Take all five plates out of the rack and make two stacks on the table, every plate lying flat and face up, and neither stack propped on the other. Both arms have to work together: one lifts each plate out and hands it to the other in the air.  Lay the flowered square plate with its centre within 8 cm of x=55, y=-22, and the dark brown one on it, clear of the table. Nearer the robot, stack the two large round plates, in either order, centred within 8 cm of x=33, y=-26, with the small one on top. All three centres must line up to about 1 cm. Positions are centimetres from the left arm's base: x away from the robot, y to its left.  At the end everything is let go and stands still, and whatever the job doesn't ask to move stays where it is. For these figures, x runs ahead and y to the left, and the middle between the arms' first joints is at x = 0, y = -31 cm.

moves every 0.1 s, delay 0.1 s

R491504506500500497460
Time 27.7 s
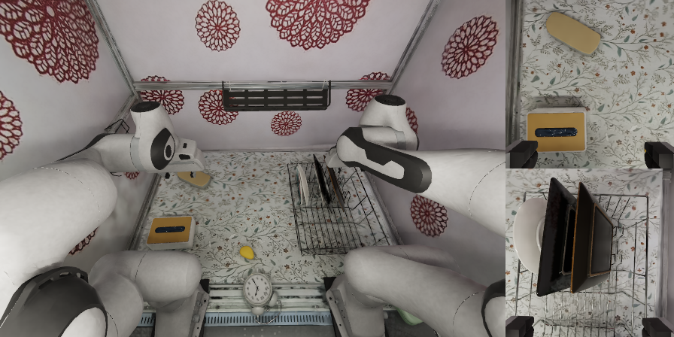C550 R587645371502600504600498505079e588562255 L435647367502600501600498503079e435563250

R481507511500501494460
R472511517499502492463
R472511519499502491484
R476509518500501492505
R474509517500501492500
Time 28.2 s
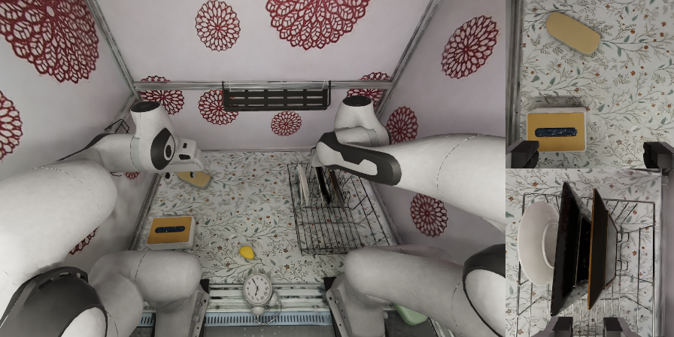C550 R574650378515599503599485504022e585559265 L435647367502600501600498503078e435563250

R474510517499502492500
R474510518499502491500
R475511518499501491500
R475511517500501491500
R475512516500502492500
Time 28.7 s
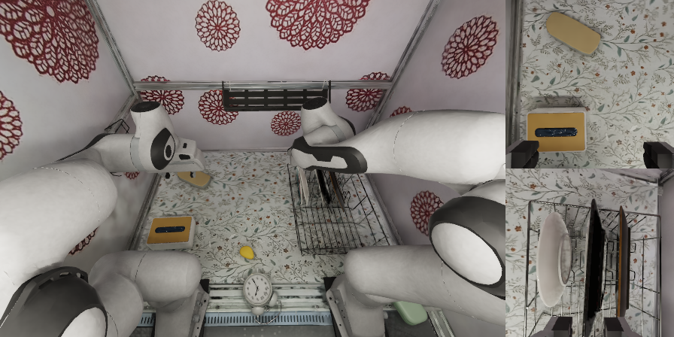C550 R560656386529596502596471502022e581556282 L435647367502600501600498503078e435563250

R477514516499502493500
R482514514499501494500
R484513512500501495500
R488510509500501496500
R492506506500501497500
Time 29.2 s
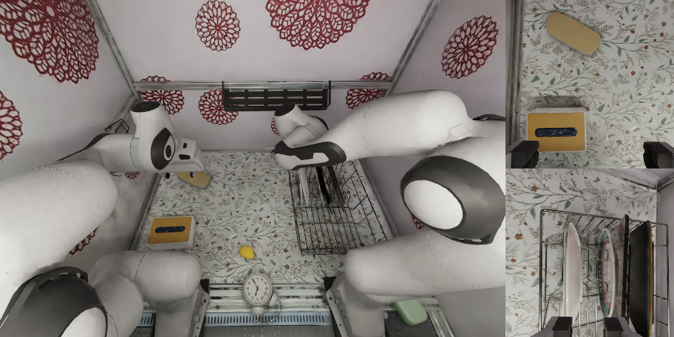C550 R551663392538592500592462500022e579557298 L435647367502600501600498503078e435563250

R493506505500501497500
R494506504
R494506504500500498500
R496505504
R495505503500500498500
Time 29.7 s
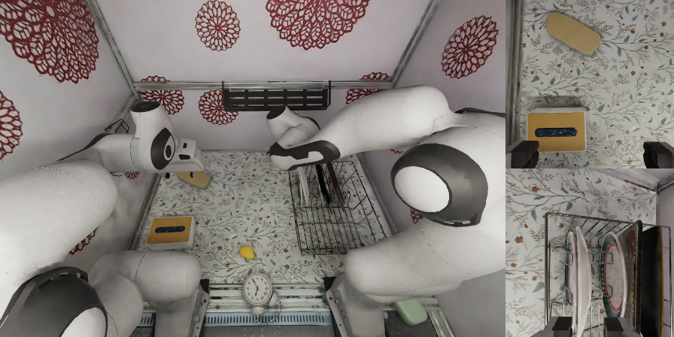C550 R548665394541591500591459500022e578558304 L435647367502600501600498503078e435563250

R494505503
R495505504500501498500
R498503503
hold
hold
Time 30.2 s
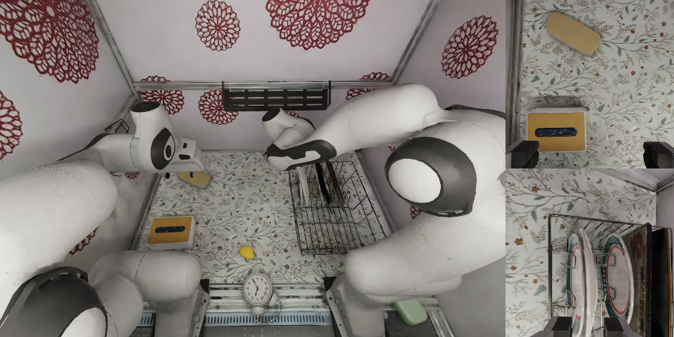C550 R546667395543590500590457499022e578559307 L435647367502600501600498503078e435563250

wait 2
R505510500500499504500
R511521500500498508500
R513523499500498508500
R510516499500499505500
R502508500500499503500
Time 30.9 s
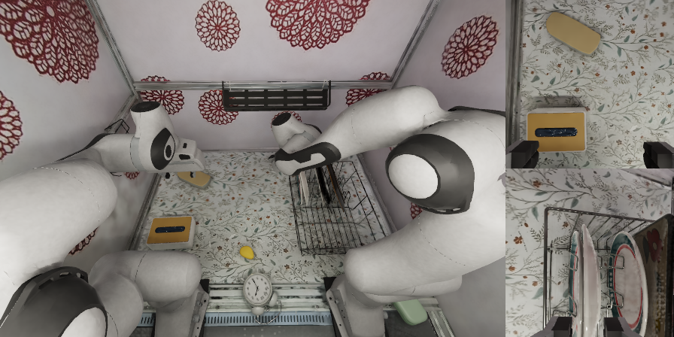C550 R550675395536593501593464501022e579559308 L435647367502600501600498503078e435563250

R502509500
R505508500499500503500
R507506501500500504500
R510501501500500505500
R513499499500500506500
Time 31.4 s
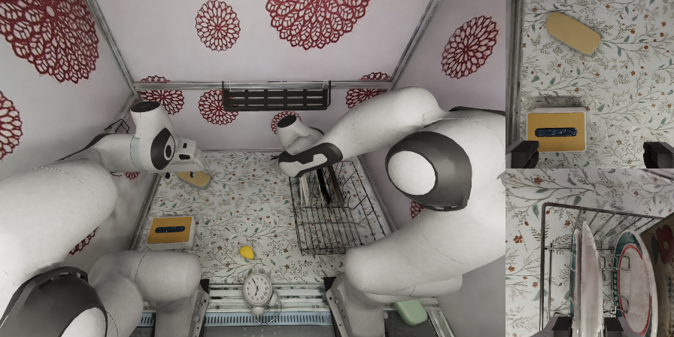C550 R553677395531595500595469501022e580559308 L435647367502600501600498503078e435563250

R513497499500500506500
R512497500500500506500
R507499500500500504500
R505501499500500499500
R506503499500500494500
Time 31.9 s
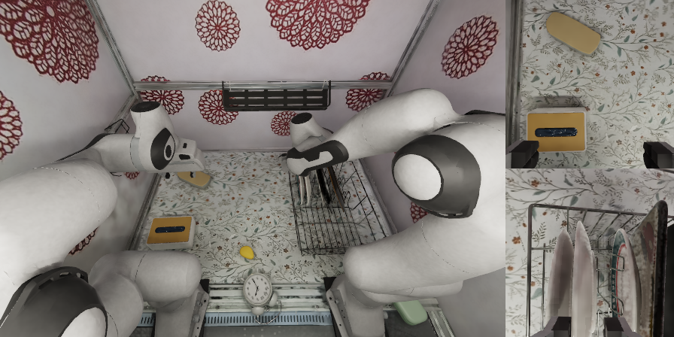C550 R558676395525597500597475501022e581558306 L435647367502600501600498503078e435563250

R506504500500500488500
R505506502500500485500
R502505502500500488500
R502505502500500490500
R504503501501500489500
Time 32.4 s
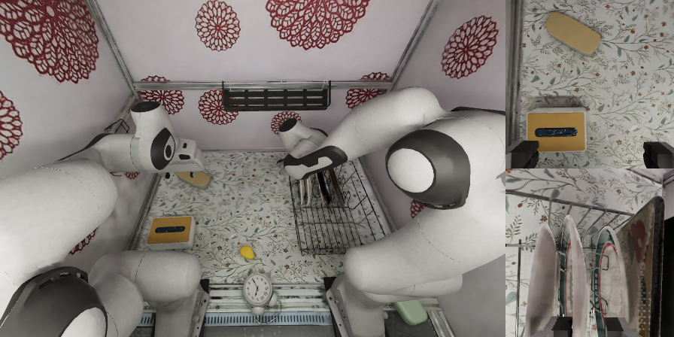C550 R561678395544590500590456502022e580559310 L435647367502600501600498503078e435563250

R502503501501500493500
R499502501
hold
hold
hold
